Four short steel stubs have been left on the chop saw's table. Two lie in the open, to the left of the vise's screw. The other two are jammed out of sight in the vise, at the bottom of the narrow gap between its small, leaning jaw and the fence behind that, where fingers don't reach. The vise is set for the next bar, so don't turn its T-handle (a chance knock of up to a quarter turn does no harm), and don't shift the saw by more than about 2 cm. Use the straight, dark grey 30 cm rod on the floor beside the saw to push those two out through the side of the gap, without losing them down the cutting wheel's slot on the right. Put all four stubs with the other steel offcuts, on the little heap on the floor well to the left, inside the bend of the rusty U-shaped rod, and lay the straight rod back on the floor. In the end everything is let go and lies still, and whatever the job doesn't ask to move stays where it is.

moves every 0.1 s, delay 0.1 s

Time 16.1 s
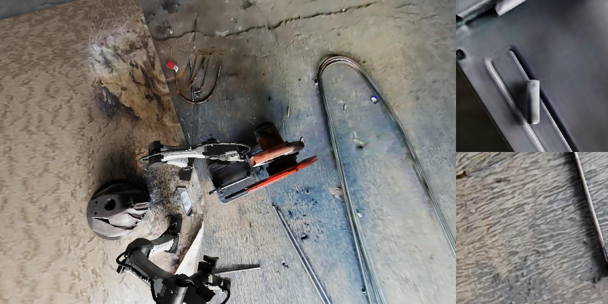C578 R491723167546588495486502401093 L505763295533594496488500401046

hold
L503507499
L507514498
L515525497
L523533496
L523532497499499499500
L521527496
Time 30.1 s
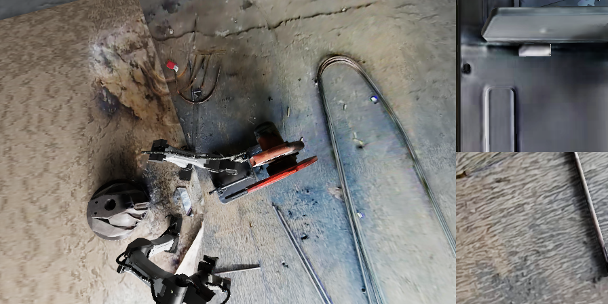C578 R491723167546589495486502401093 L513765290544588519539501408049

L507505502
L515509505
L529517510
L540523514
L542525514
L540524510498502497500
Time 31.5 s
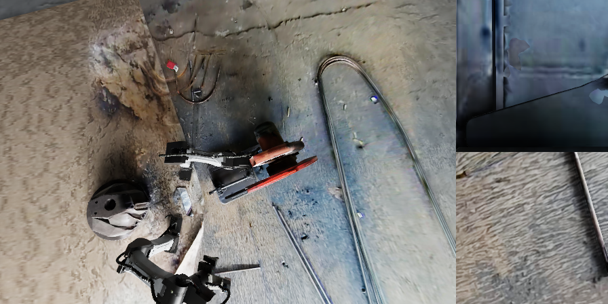C578 R491723167546589495486502401093 L531777296546586520539501408049

L499515501499501503500
L499514501
L499513502499501502460
L499512502499501502460
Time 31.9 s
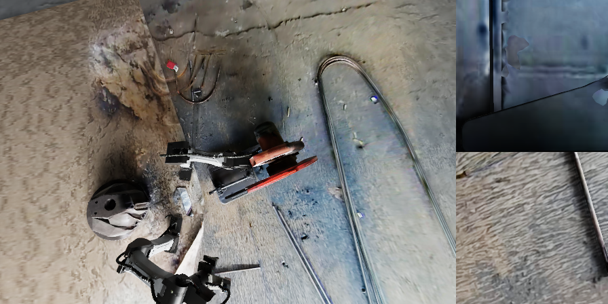C578 R491723167546589495486502401093 L531778296545587520539501408040

L499510501499501501469
L499508501499500501476
L499508501499500501476
L499508502499500501476
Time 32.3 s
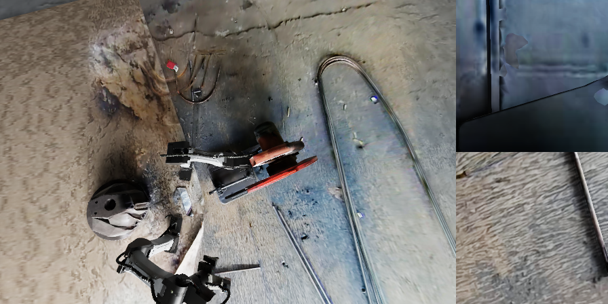C578 R491723167546589495486502401093 L531779295545587519538501407024

L499508502
L499508502
L498508502
L498508502
L498508502
L498508502
L499508502
L499508502
L495501500
L491493499
L481477496
L472461493
L460456512499492501490
L454459532499484501490
L451478553499477503490
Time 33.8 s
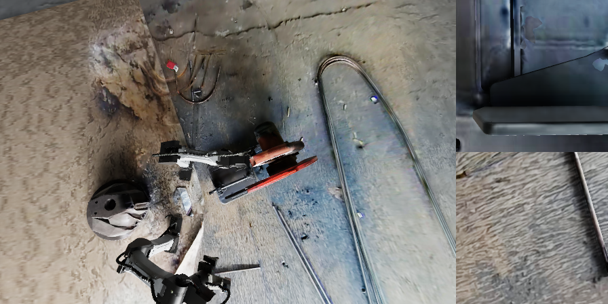C578 R491723167546589495486502401093 L524770297545587519540500408024

L449493567499473504490
L449504569499473505490
L449508566498474505490
L453506564498476504490
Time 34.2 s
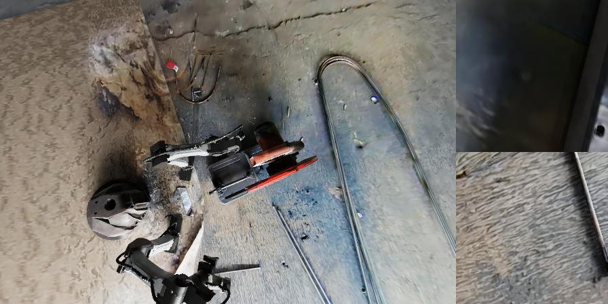C578 R491723167546589495486502401093 L510766319536588532566499425024

L456504563498478502490
L458503562498479502490
L460504562498480502490
L464504563498480501490
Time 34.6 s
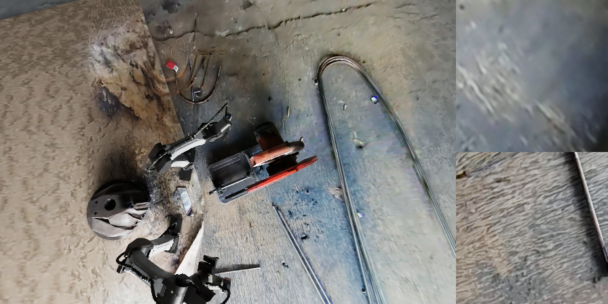C578 R491723167546589495486502401093 L494769342522589539586501449024

L468498566499480499490
R500508495500499501460 L471493570501481497490
R501515491500498501460 L471492571501481497490
R502528483500496502471 L470495571501482498490
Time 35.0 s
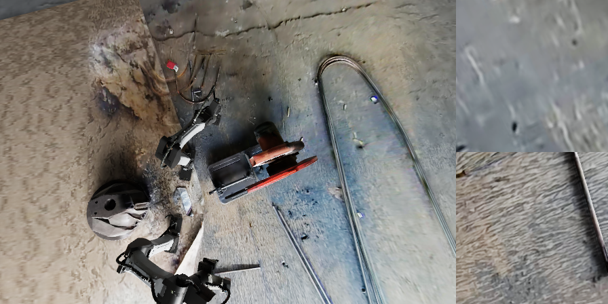C578 R490724167545589495486502401064 L480771364510591540596501473024

R505535478499493501492 L469497570501482499490
R507539474499490500500 L468498570501482499490
R510541472498488500500 L466498570500482499490
R512542471498487499500 L465498570500482499490
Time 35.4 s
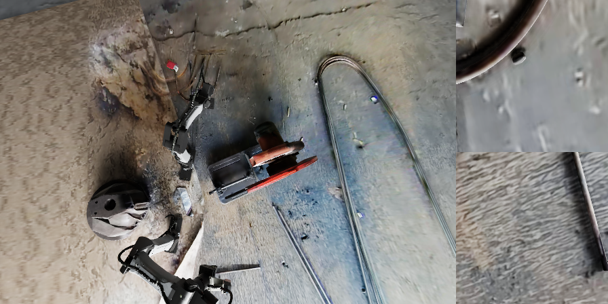C578 R489738159539592497487503401046 L468773388501591541600501495024

R514545470498487500500 L464500568499482499490
R514547470498487500500 L463503564498482499490
R514546470498487500500 L462506562496481500490
R513546469498487499500 L467516549496483500490
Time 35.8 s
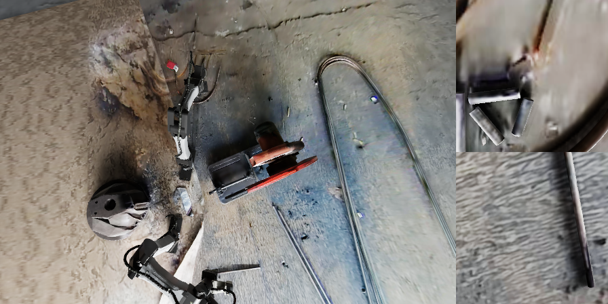C578 R490753150535594501496503400046 L456774414495591542599499514024

R512546469498487500500 L472527537495486501490
R511545470498488500500 L483536512494491501490
R510544472498488500500 L492537502495494501490
R508536478498489499500 L497527496496496500490
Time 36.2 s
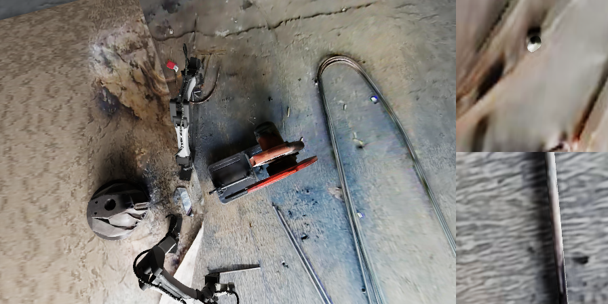C578 R492769140531595504504502400046 L449783426490592538597499526024

R507529482499491499500 L499519497497497500490
R506516490499493498500 L500516498497498500490
R505508496500495498500 L500517496496498500490
R503503501501497498500 L500517495495498499490
